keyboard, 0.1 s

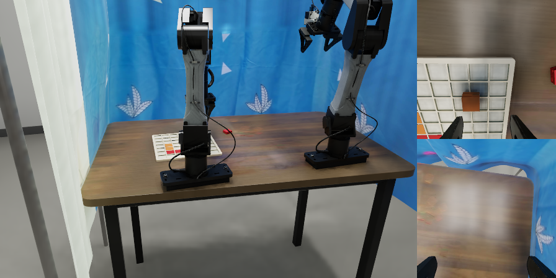R 383 164 1211, -10 89 45, 96 -2 26, 92. L -30 408 1142, 1 100 3, 97 -1 24, 49. Camera 482, 0 39 92, 100 0 0

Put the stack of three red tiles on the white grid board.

L> d20 f5 w9 k1 q3
